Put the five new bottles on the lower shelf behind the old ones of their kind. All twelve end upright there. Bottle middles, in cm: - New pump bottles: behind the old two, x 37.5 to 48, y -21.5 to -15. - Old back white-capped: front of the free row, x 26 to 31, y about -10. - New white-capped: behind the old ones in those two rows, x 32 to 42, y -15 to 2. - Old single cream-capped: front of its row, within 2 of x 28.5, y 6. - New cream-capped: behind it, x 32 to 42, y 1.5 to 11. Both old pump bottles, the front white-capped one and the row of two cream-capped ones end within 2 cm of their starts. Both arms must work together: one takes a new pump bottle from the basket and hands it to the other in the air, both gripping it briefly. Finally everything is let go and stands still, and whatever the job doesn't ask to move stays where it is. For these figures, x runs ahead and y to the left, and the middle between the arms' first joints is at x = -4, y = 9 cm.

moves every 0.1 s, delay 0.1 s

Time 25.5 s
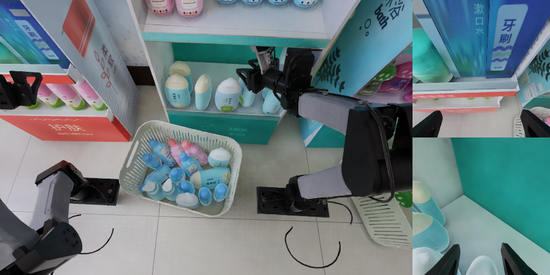C568 R531639370441540570577502563051 L398595329503553585600501496092

R504514500491501491500
R504515499491501492500
R504515500492500493500
R504513501493500494500
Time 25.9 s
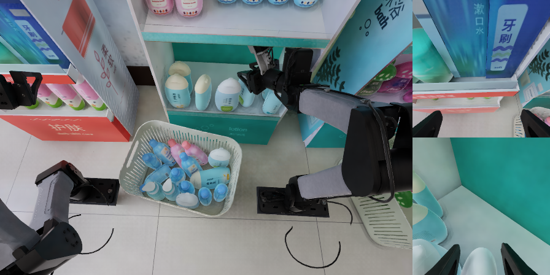C568 R532642369444548568577501563051 L398595329503553585600501496092

R502511500493500494500
R501512499492500494500
R500512497493499495500
R500511495495499495500
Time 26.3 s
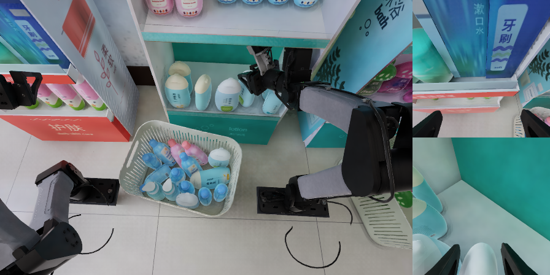C568 R532643369445552565577501564051 L398595329503553585600501496092

R499510496496499496500
R499509496495499497500
R499509497495500497500
R499509497495500497500
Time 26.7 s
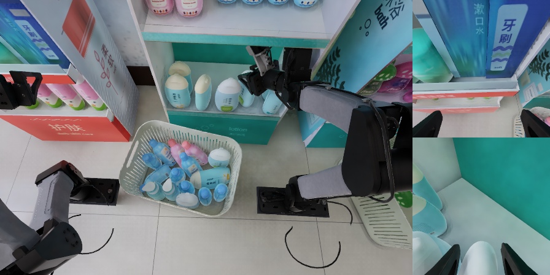C568 R533644368445553565576500565051 L398595329503553585600501496092

R499508497495500498500
R499508497495500498500
R500507498496500498500
R500504500
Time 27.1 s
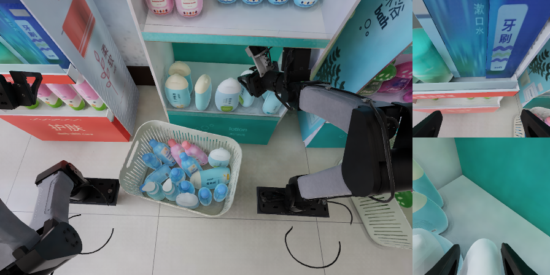C568 R532645367446556563576501565051 L398595329503553585600501496092

R500501502
R500500503
R500500503
R500499502
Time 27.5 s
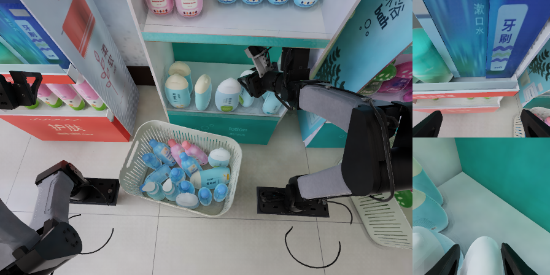C568 R532646367447557562576501565051 L398595329503553585600501496092

hold
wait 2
R499499503 L510506495500505499500
R498499504 L519512489500510497500
R498498504501501500460 L530516483501516496500
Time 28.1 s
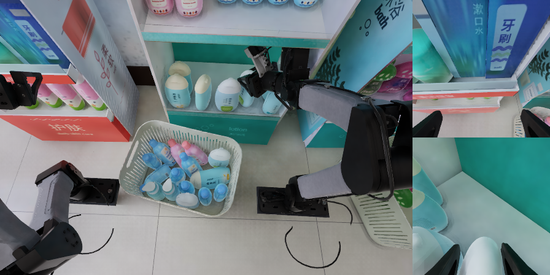C568 R532646367447558562576501565051 L399596328505553585600501494092

R498498503501501500460 L538517479501519496500
R498497502501501501460 L546516479503524497500
R499497502501501501460 L550516479503528498500
R499497502501501501460 L549518480502529499500
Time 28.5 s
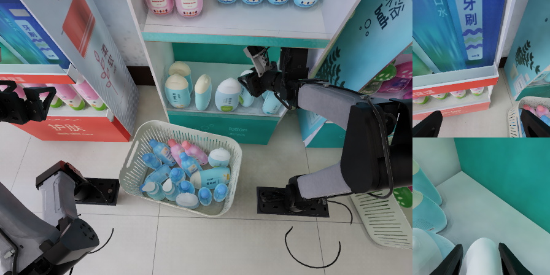C568 R532646368447558562576501565044 L407600323518551584598500479092

R499497502 L548518482501530499500
R498485504506500505490 L544522482497528500500
R496473505510500509490 L539524482494525500500
R496470507513500510490 L533524483494522501500
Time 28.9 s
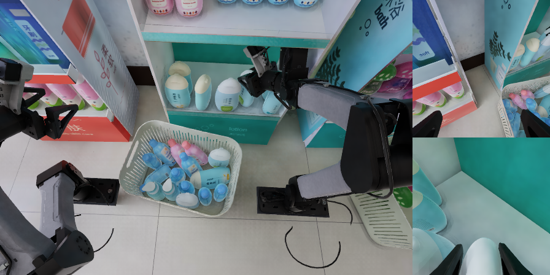C568 R532646368447558562577501564044 L420606318541552575587502451092

R496469507515500510490 L526523487495519503500
R495470507515499510490 L523520490496519503495
R495471507515499510490 L522518492497519504495
R495473508515499510490 L521519495497519504491
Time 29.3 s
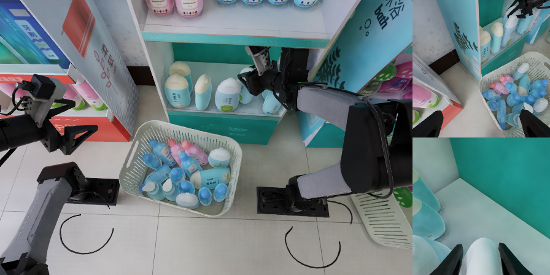C568 R532644370447552566578500562044 L431613312560557557569500428089

R495477508515499510490 L522521495496520504493
R496474510517500510490 L522520496497520504489
R496471511519501510490 L522520496497521504493
R498464513523504510490 L523520495498522505490
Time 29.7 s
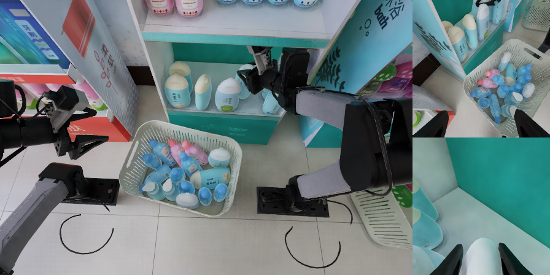C568 R531642372446544571579499561044 L439618308570561538548500412076

R501458514526506510490 L523520494499523505493
R505449511529511509490 L523520492501524505489
R507441506531514507490 L522520491501525505493
R511450496525518503490 L522520490502526504489
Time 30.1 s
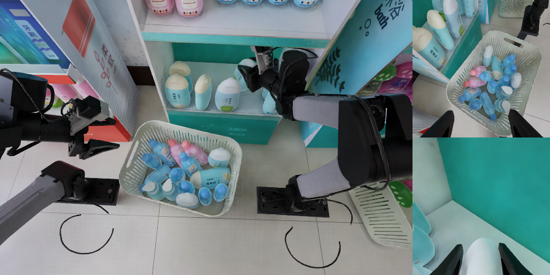C568 R532638375450529582584494554044 L448625305574565514521498402061

R517458489519522499490 L523519488502527503493
R521463483514525500490 L523519486502528502500
R523467482510526501490 L523518484502529501500
R526477482505527503490 L523516483501529500500
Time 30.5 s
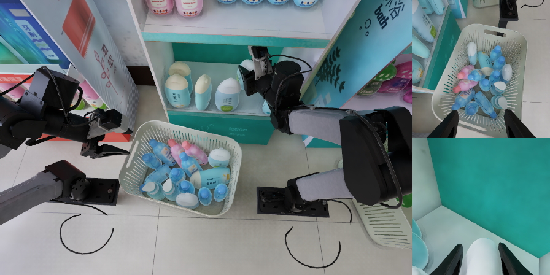C568 R533635371464525590590486540044 L453630302572569497497499400054

R528489481499528504490 L522515482501530499500
R528492486496528506490 L522512482501530497500
R527491492494527508490 L522509483502530496500
R521495495493521507490 L522508483502530495500
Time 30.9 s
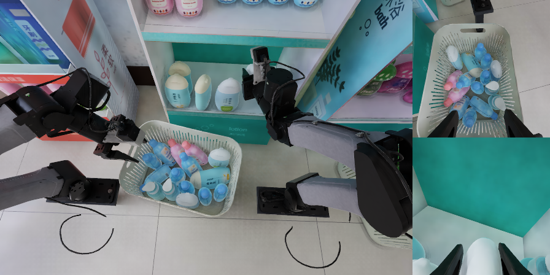C568 R536634365484530594597487521044 L460637297566572477469498405054

R515495498492516506490 L522508484502530495500
R509486500498510505490 L521509485502530495500
R506480502503507505490 L519510485502530496500
R506477503506505505490 L516516485503529498500
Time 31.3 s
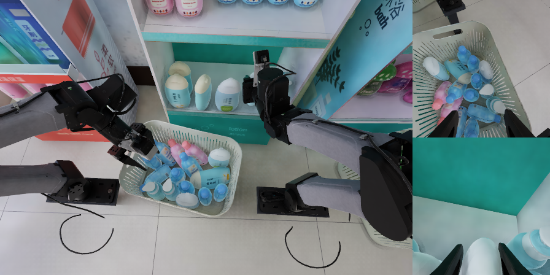C568 R540640363495542590599490510044 L466644293555573459443497418054

R504475504507504505490 L513521486503529499500
R504472505508504505490 L511524486503529500500
R503471505509504505490 L509527488503529500500
R503472505509503505490 L506531487503529500500
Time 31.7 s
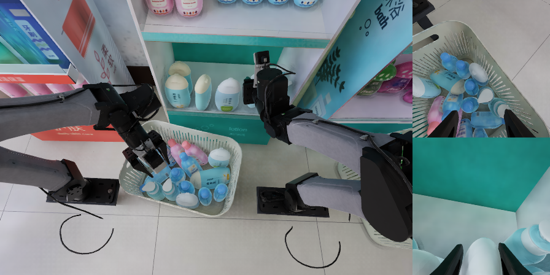C568 R540640362497544590599490509044 L470652289541574447423498437054

R502479504507502504490 L503535486502529500500
R500488503505501502490 L501524489501521500500
R500494503503501501490 L500523490501518500500
R500495503 L499520491500516500500
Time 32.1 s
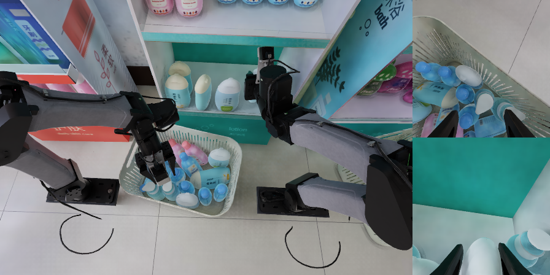C568 R541635363498539592600492506044 L471663285526575440409498458054

R499497502 L498523490499515501500
R499498502 L497519491499512502500
L496515493499510502500
L496512494498508502500
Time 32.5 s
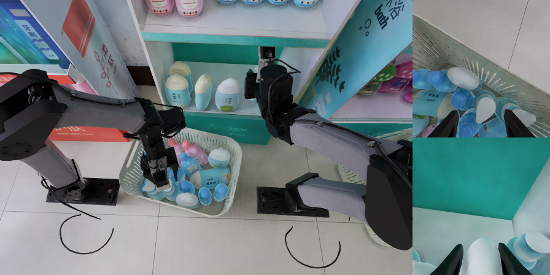C568 R541634363498537593600493505044 L472670283519576438405500470054

L495512494498507503500
R499502500 L495511494498506504500
R499503500 L495509494498505504500
R500503500 L497508495499505503500
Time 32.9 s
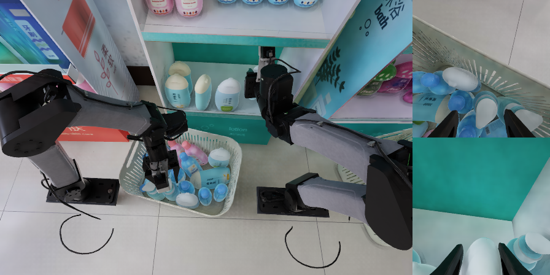C568 R541633364498536593600493505044 L472673283517576437403500474054

R500503500 L500506497499504501500
R499503500 L501505497500504501500
R500503500 L499503497499503502500
R500503500 L497502496498502503500
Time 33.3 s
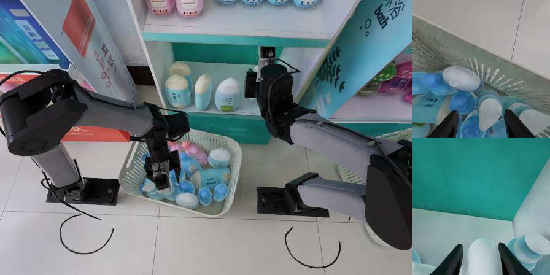C568 R541633364498536593600493505044 L473675284517576438403502476054

R500502500 L495501495498502504500
L495501494497502504500
L494501494497502505500
L494501494497502505500
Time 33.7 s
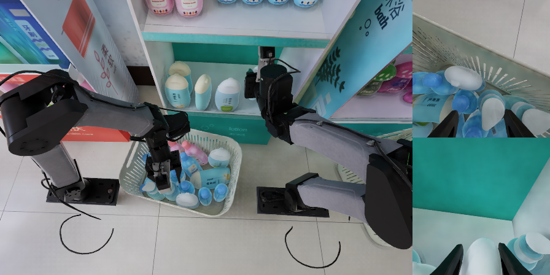C568 R541634364498537593600493505044 L474675284518577438403504477054

L494500494497501505500
L493499495498501504500
L493498496498501504500
L495499497498500503500
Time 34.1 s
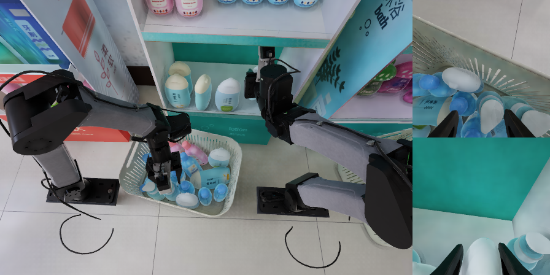C568 R541634364498537593600493505044 L473676283515576437402501478054

L497499498
L498500499
hold
hold
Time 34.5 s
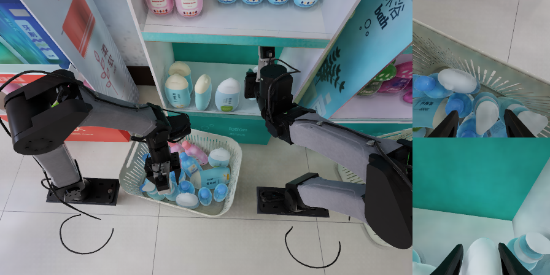C568 R541634364498537593600493505044 L472675282513576436402499478054

hold
R503509498494504502490 L496509496500502500495
R506518496487509503490 L492517492500504501495
R506527495483512503490 L491526489500507501500
R505537493481512502490 L492532489501509499500
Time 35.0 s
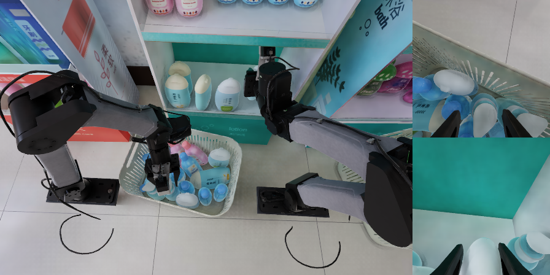C568 R541634364500540592600496502044 L471677281511575435402497480050

R504540491483510501490 L494533493501509498500
R505539489485508499490 L496531497502508497500
R504525491491506500490 L501524501503506495500
R502513493496504501490 L506518503503505494500
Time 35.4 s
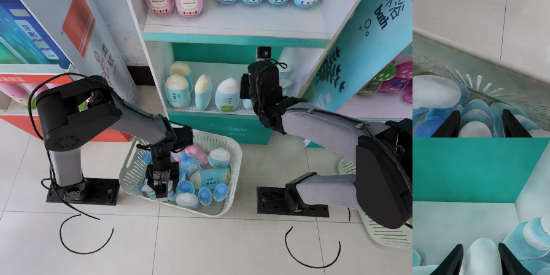C568 R540643364505552586600499495043 L469686278504574433401495488050

R503506495498503501490 L505512503503504495500
R504506495498503500490 L504508503503503496500
R504506495498503499490 L504505503503502496500
R504506495498502499490 L504504503502501497500
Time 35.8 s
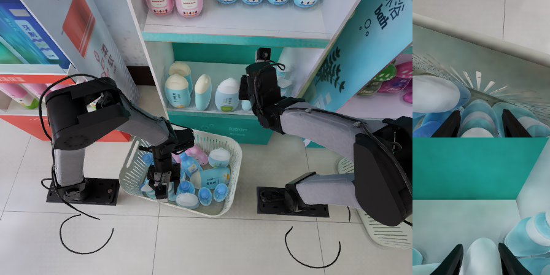C568 R540644363505552585600501494043 L469689278504575434400497491050

R504506495498502498490 L504504503502501497460
R504506496498502498490 L503504503502501498460
R504506496498501498490 L502504502502500498461
R503506496498501498490 L502503502502501498461
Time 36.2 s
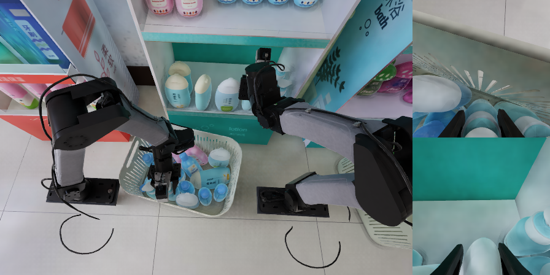C568 R540644363506552585600501493043 L470689278504575434400498491039

R503506496 L502503502502500498461
R502506496498500499514 L502503502
R502506497498500499511 L502503502
R501505497498500499510 L502503502
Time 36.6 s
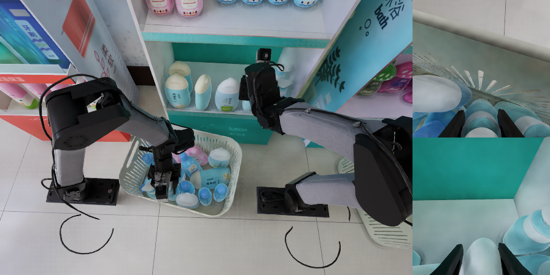C568 R540644363507552585600500492049 L470689278504575434400498491039

R501505497 L502503502
R500505497 L501503502
R500505497 L500502501
R500505497 L501502501
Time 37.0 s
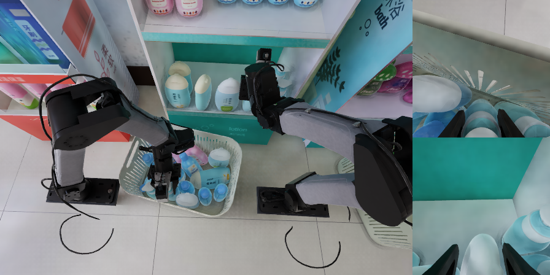C568 R541644363508552585600500491054 L470689278504575434400498491039

R500505497 L501502501
R503508487496499498500 L500495501501500500490
R507511476493499496500 L500487501
R506504469494499496500 L500482500500499501490
R505494469496499497500 L502477499500498501490
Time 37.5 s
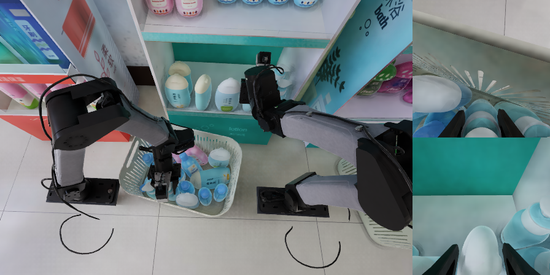C568 R541646359507555583600498492054 L470689278504575434400498492039

R503488470498499497500 L502471498499497501490
R504489469497499496500 L503465495496496501490
R502491463497498495500 L504460493494495501490
R501491459498497495500 L505458491493495500490
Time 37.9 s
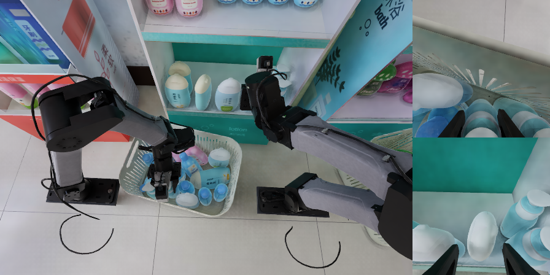C568 R538638350503553585600499497054 L470687279504577437400499492039

R503495467498498495500 L505461491492495500490
R501497467498497495500 L505461491492496500490
R497499466499496494500 L505460491492496500490
R495498466500495495500 L505460491492495500490
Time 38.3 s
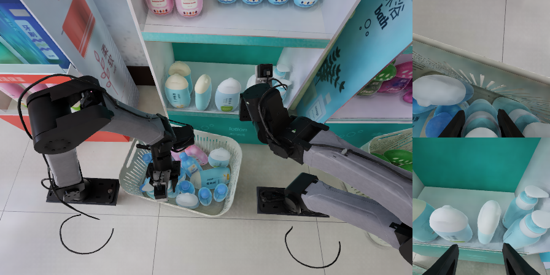C568 R535634340498552586600498504054 L470683279505578437400499491039

R493498467502495495500 L505458491492495500490
R492500467502495495500 L506457491492495500490
R492503471502495495500 L506459491492495501490
R491503472503495495500 L506458491492495500490
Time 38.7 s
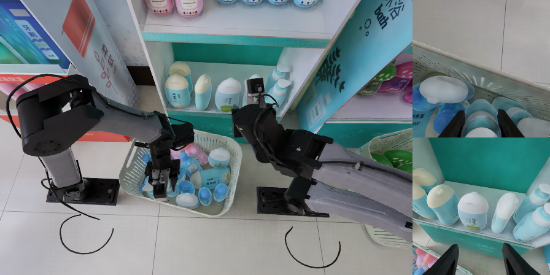C568 R527631329487549586599497516054 L470679279505578437400498490039

R490504472504494495500 L505457491491495500490
R489504474504494495500 L505458491491495500490
R488500476505495497500 L505457492491495500490
R486496477506495499500 L504457492492494500490
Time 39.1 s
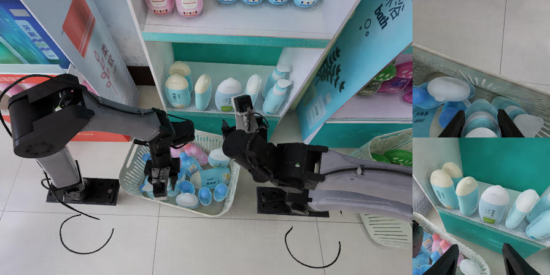C568 R519631319476546586596496528054 L471675279505578437401498489039

R482494477506494499500 L504457493492494499490
R479492477506494501513 L504456493492494499490
R476490477505495503513 L504456494491494500490
R472486476505494507507 L504455494491494500490
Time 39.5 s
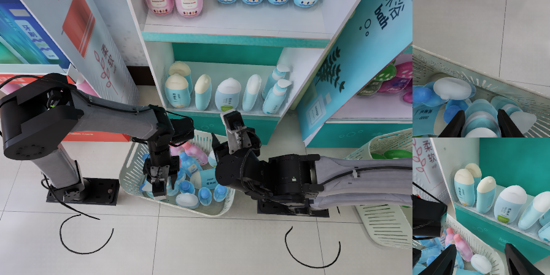C568 R512631310466542584592495540063 L471671279505578437401497489039

R480484486504498508500 L503460493492494499490
R479487484504497507508 L501457494492494499490
R477488479505495506508 L500454495493494500490
R475490476505494505500 L500454495493494500490
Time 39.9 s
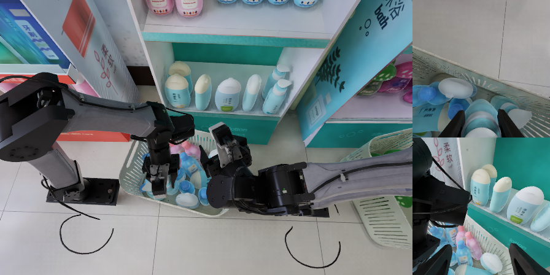C568 R505631303458539582588495547072 L471667280506578438401498488039

R475491476505493504500 L496451498494493502490
R475490478505494504500 L492448500495493503490
R477489480503494505500 L490440502494491503490
R481488484501496505500 L488433503493491503490
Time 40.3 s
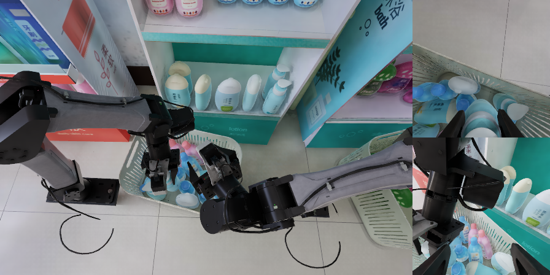C568 R497632294449536578582495556074 L473660281508579439401500486039

R487486493501498505500 L488443499493492503490
R491487497501500503500 L491442498490489502490
R494490500 L492440496487487501490
R495491500 L495434498485484500490
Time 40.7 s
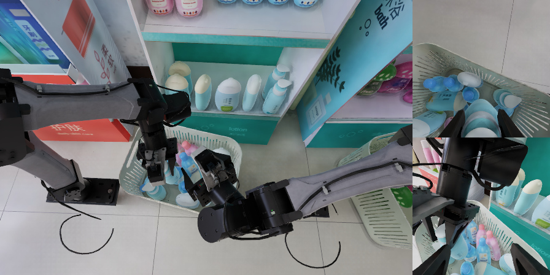C568 R494631291445535576581498559074 L473650285512579440402500481039

R496492500 L501429501485481497490
R496493501 L504427502485479496490
R497494501 L504432500485479497490
R499497501 L510438502485479499490
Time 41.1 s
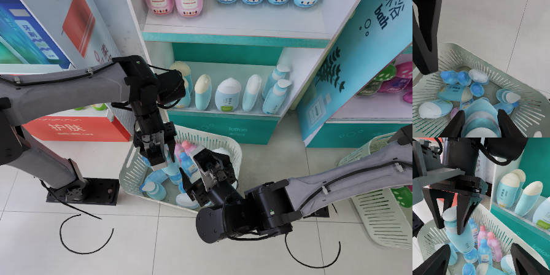C568 R493630291445534576581499559074 L476639291523576440406503467039

R500498501 L514444502485480500490
L516449502485481500490
L516460500488484500490
L514470497491487501490
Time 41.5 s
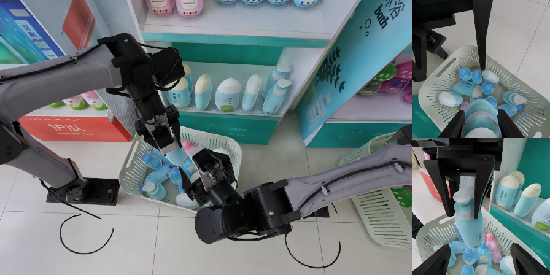C568 R493629291446534577581498559074 L482629296534575443412505454039

L513475496493490501490
L514476497496492499490
L514477497497494498490
L512479497498495498490
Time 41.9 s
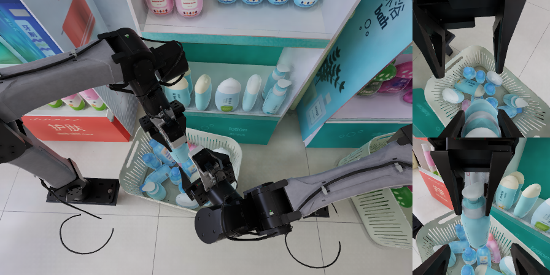C568 R493629291446534577581497559074 L485627298537575445416502446039

L511479498498495498490
L509482495498497499490
L507484491498498501490
L505484490497498501490
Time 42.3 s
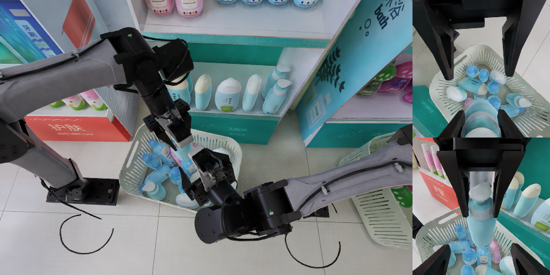C568 R493629291446534577581497559074 L488627298536578448417503445039

L503483492496498500490
L502481494496497498490
L502480495495497497490
L501480494495497497490
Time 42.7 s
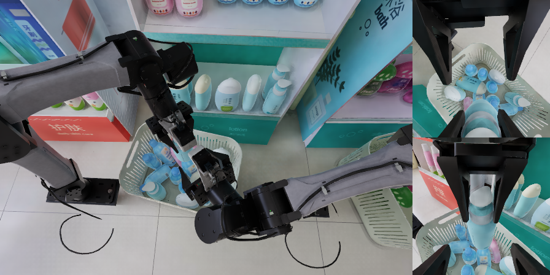C568 R493629291446534577581497559074 L488627298534579449416501445039

L501480494495498497490
L501481493495498497490
L499485493495499498490
L497490493495499499490
